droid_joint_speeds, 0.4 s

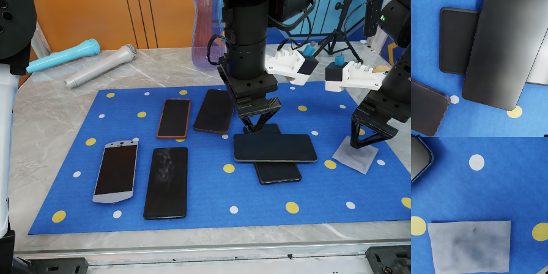R joints 3 78 48 -54 -5 -43, 232 -279 67, 11 10 -99, 72 -69 1, 93. L joints -55 119 106 -70 0 24, 248 -50 107, 7 -10 -99, -98 -19 -6, 89. Camera -108 26 392, 72 0 -70, -3 -100 -3

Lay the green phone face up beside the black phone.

[-0.34, 0.05, 0.19, -0.23, 0.09, 0.01, 0.00, -0.07, 0.14, 0.22, -0.07, -0.01, 0.11, 0.05]
